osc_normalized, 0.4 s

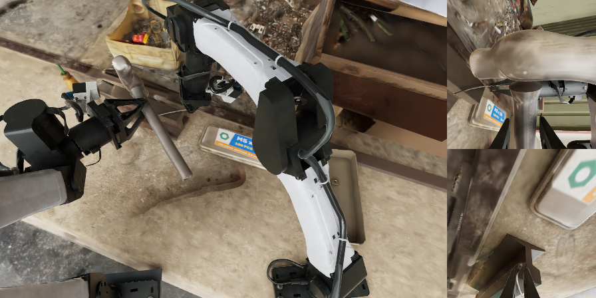R 419 36 78, -2 19 -98, -100 -8 1, 7. L 364 135 157, 64 -76 -12, -3 -18 98, 29. Camera 48 4 562, 45 -8 -89, -9 -100 4

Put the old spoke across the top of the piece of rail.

[-0.038, -0.051, 0.232, 0.050, -0.095, 0.035, 1.00, 0.052, 0.389, -0.036, 0.273, 0.149, 0.003, 1.00]
